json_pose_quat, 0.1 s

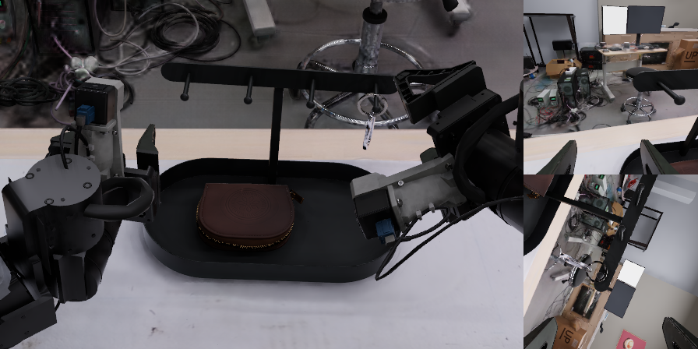R 280 -157 222, 85 44 -30, 10 41 90, 92. L 309 128 151, 100 -9 -5, -9 -100 -1, 56. Camera -250 -15 699, 68 0 -73, 5 -100 4
{"right": {"position": [0.280, -0.157, 0.222], "rotation": [0.387, 0.302, 0.747, 0.449], "gripper": 0.092}, "left": {"position": [0.309, 0.128, 0.151], "rotation": [0.027, 0.723, -0.034, 0.689], "gripper": 0.056}}

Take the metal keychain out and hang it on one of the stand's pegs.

{"right": {"position": [0.274, -0.159, 0.209], "rotation": [0.379, 0.306, 0.754, 0.442]}}
